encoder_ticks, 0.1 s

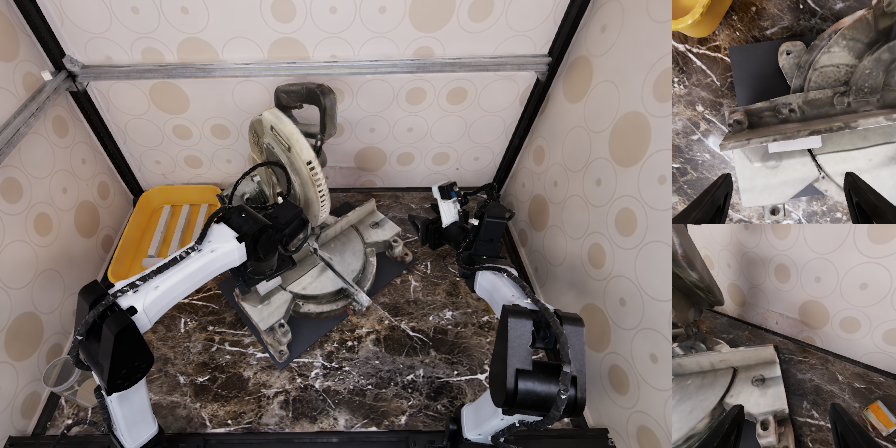R joints -9 89 52 18 -37 -11, 456 -273 218, 84 48 -26, 49 -87 -1, 61. L joints -41 107 100 -75 -19 -72, 322 96 176, 30 16 -94, 53 -84 3, 82. Camera -129 -65 882, 64 0 -77, -1 -100 -1
1951,3063,2642,2251,1632,1918,61,1582,3266,3183,1195,1828,1223,82

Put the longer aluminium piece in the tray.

1951,3063,2642,2251,1632,1918,62,1548,3301,3228,1143,1791,1134,82
